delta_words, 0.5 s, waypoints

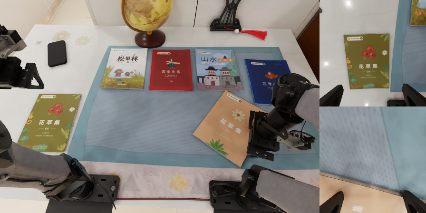R 280 530 188, 0 100 1, -32 1 -95, 92. L -387 369 298, 3 97 24, 100 -1 -5, 92. Camera 545, -2 86 51, 100 2 0

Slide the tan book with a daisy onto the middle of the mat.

R up 12 near 2 ccw 1 open 1 L tipaway 0 open 1
